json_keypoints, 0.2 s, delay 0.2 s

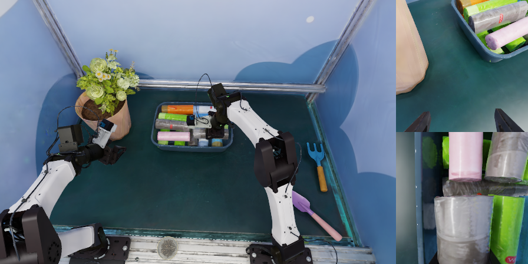R 425 -51 105, 11 34 -93, 99 1 12, 38. L 327 294 141, 66 -35 -67, -46 -89 1, 70. Camera -96 -42 870, 56 4 -82, 5 -100 -1
{"right": {"points": [411.9, -91.5, 217.4, 395.6, -51.2, 101.8, 453.6, -50.4, 108.7]}, "left": {"points": [248.2, 336.4, 221.6, 306.1, 254.7, 141.6, 347.6, 334.1, 140.9]}}

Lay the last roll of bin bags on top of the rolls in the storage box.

{"right": {"points": [412.4, -92.5, 181.0, 399.9, -51.7, 66.3, 447.4, -51.1, 71.3]}, "left": {"points": [248.2, 336.4, 221.6, 305.9, 254.4, 141.6, 347.8, 334.5, 140.9]}}
